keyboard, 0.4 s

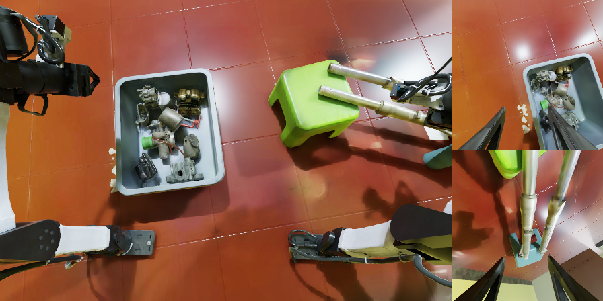R 471 507 236, 28 93 25, 26 -33 91, 63. L -350 485 309, 5 85 53, 99 1 -11, 63. Camera 784, -2 97 26, 100 2 0

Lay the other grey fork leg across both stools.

R> d1 f1
